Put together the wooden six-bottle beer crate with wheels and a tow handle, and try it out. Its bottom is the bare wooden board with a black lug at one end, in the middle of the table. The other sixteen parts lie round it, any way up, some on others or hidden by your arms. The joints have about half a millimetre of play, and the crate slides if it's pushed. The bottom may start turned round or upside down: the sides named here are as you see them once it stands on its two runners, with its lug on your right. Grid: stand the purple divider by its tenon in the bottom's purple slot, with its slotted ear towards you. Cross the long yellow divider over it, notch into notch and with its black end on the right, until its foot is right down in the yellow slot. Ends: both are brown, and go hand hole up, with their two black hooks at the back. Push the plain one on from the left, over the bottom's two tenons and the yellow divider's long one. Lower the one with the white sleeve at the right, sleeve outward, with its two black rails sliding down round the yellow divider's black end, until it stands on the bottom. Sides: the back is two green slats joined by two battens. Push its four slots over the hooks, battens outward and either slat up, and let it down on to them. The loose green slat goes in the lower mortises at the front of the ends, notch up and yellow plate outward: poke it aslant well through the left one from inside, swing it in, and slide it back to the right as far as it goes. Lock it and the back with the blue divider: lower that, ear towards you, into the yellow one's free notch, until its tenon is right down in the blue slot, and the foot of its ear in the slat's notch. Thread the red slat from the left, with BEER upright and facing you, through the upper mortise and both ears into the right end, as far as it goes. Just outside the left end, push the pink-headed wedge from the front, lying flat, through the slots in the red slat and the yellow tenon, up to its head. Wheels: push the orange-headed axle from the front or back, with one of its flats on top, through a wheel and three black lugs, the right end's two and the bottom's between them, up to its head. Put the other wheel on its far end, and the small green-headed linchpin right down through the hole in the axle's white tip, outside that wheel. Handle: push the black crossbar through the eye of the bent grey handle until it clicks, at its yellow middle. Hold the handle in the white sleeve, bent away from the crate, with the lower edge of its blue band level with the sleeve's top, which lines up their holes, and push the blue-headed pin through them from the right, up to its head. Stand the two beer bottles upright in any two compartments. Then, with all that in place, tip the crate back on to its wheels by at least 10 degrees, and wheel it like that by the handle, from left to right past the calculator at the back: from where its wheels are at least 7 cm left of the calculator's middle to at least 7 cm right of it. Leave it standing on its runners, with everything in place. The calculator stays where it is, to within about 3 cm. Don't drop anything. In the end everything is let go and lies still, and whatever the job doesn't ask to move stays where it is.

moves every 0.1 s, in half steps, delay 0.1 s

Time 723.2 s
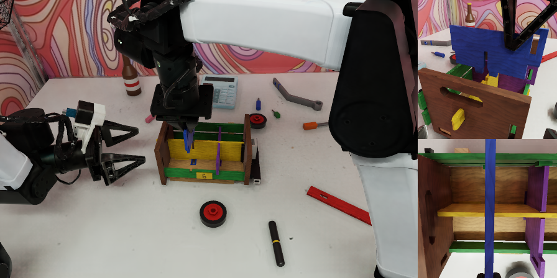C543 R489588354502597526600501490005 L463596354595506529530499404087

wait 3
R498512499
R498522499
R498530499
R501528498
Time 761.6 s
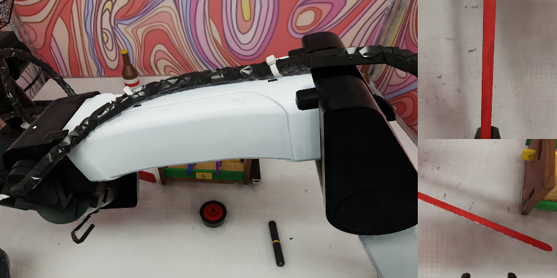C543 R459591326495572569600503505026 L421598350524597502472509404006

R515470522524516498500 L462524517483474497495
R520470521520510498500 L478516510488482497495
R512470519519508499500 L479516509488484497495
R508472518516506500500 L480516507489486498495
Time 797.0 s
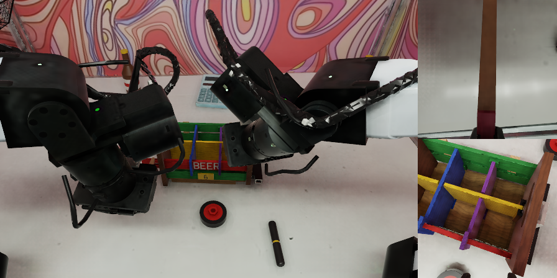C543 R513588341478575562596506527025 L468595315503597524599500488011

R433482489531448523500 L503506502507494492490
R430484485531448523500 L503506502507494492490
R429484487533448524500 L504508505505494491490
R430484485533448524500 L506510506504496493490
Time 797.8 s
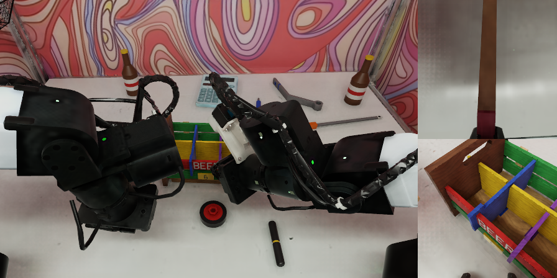C543 R502595336444557561576505565025 L467604313501597523599502489011

R449472491525466521500 L508496518506496494490
R457484491522468518500 L507494520506496494490
R461488491519472516500 L505496519505498496490
R465482493516474516500 L505494524505498496490
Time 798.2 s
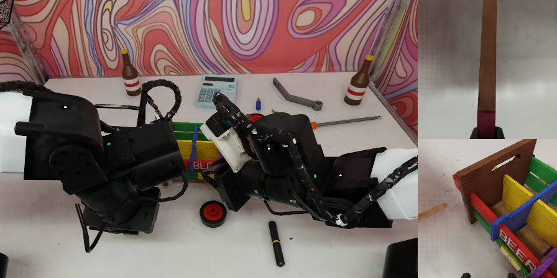C543 R498596335434548557566502575025 L468605314501597523599501490011

R467482493516476516500 L505492526505498496490
R470484492514478515500 L504492528505500496490
R473486491513480514500 L506490525
R476482493509484512500 L507488520505500496490
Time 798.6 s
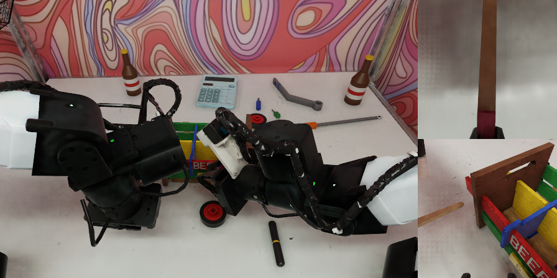C543 R496598334428544554560501580025 L468606316501597523600501491011

R480476495507488511500 L505488515
R483476497507490508500 L506486513503500495490
R486482496505492507500 L505486512503500495490
R486482496505492507500 L506486510
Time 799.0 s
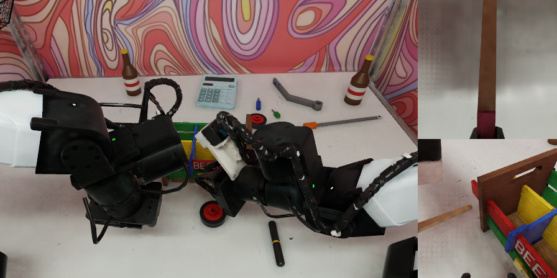C543 R495597334426541553558500581025 L468607317501597523600501491011

R486482496505492507500 L506486510
R489486498503492506500 L507486508
R492492498502496504500 L508486507
R496496500 L509486505
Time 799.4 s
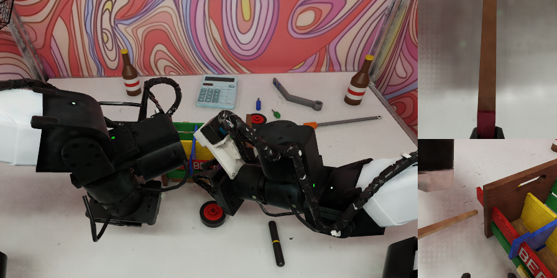C543 R493596334423538552556501583025 L468607318501597523600501491011

L507488504
L505490503
L502494501
L501496503
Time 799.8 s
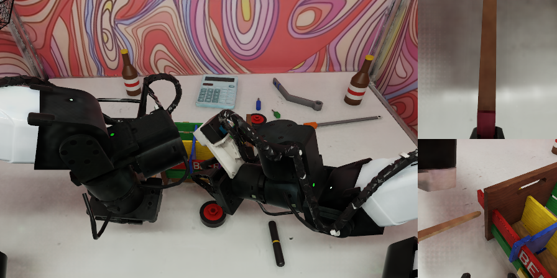C543 R493595334423537552556501583025 L469605318502597524600500491011

L499498502
hold
hold
hold
R508498509495508497514
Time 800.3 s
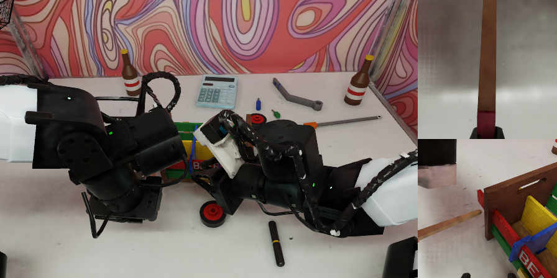C543 R493595334423538552556501583025 L469605318503597524600499491011

R513496517491516495514
R518492520487520495508
R518484524486522496500
R519484523486522496500
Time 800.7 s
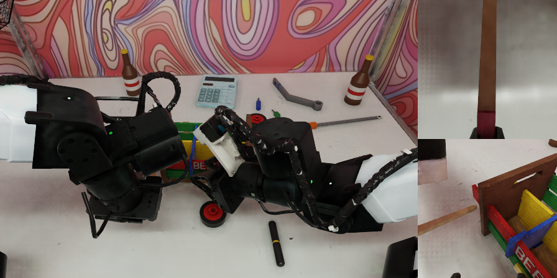C543 R494595335426541553559502581039 L469605318503597524600499491011

R522490522486522496500
R525494521487522495500
R525494521489522496500
R524490523489522496500
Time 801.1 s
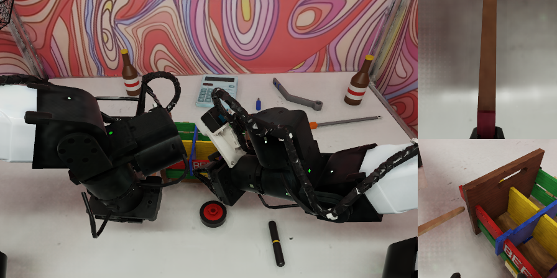C543 R496595337431546556565504576039 L469605318503597525600499491011

R524488523488522497500
R523486525488522497500
R522486522489522498500
R523486520490522497500
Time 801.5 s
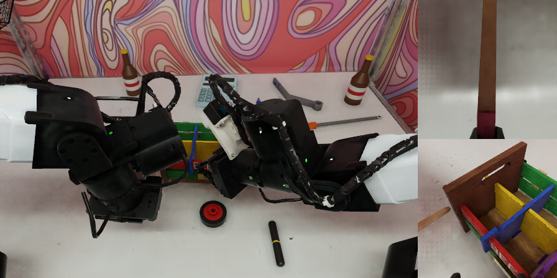C543 R498594340437551558570506571039 L469605318503597525600499491011

R525488521489522496500
R525486521489524496500
R525488521489524496500
R526492520489524496500
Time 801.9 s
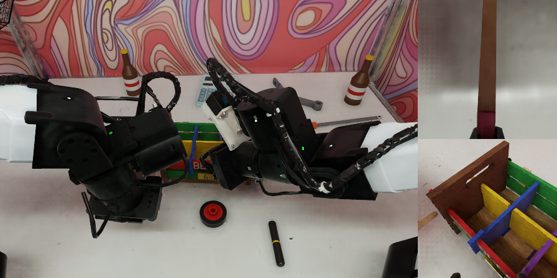C543 R499592342442555561576508565039 L469605318503597525600499491011

R527496521489522496500
R527496521489522496500
R526496522487522495500
R523496520488522493500
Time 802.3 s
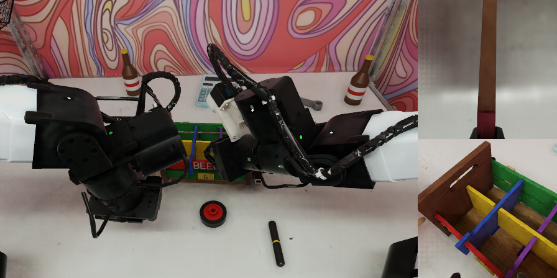C543 R502591344448558563581509559039 L469605318503597525600499491011

R526496520488524493500
R527498518488522493500
R528498519488524493500
R528498519488524493500
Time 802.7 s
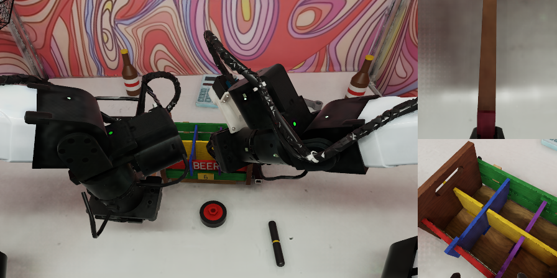C543 R503590347454562563585510552039 L469605318503597525600499491011

R527496518488524493500
R528496519488522493500
R529496517488522493500
R529496517488522493500
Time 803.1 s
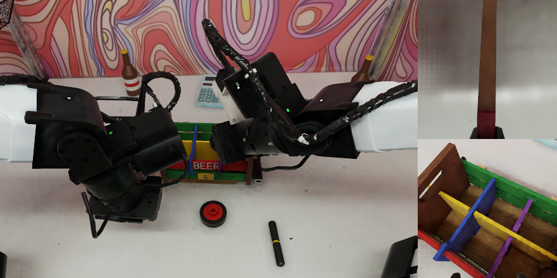C543 R505590349461567563589510545039 L469605318503597524600499491011

R530498515488522493500
R529498517488524493500
R530498515488524493500
R530496515489524491500
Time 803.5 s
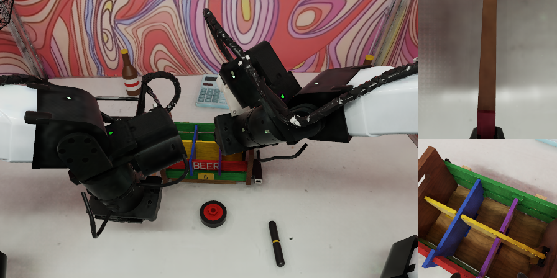C543 R507589351467571562592510537039 L469605318503597524600499491011

R530496515491524492500
R530496515489524491500
R533496515489522491500
R533496515489522491500
